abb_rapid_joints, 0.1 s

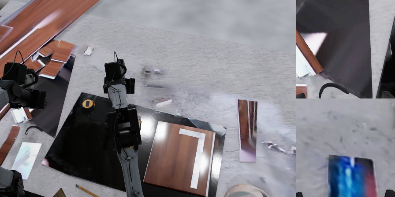R joints 28 152 128 -23 11 11, 597 58 29, 68 15 -72, 22 -98 0, 87. L joints 13 80 59 -42 -1 0, 327 312 139, 44 13 -89, 25 -97 -1, 82. Camera -194 -309 1035, 59 18 -79, 29 -96 0
T_ROB_R: MoveAbsJ [28.3,151.9,127.5,-23.0,11.2,11.5], vmax, fine, tool0;
T_ROB_R: g_MoveTo 87.4;
T_ROB_L: MoveAbsJ [13.3,80.1,59.1,-41.5,-1.2,-0.4], vmax, fine, tool0;
T_ROB_L: g_MoveTo 81.8;

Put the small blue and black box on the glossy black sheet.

T_ROB_R: MoveAbsJ [27.7,152.6,127.0,-21.5,10.6,11.0], vmax, fine, tool0;
T_ROB_R: g_MoveTo 88.4;
T_ROB_L: g_MoveTo 82.1;
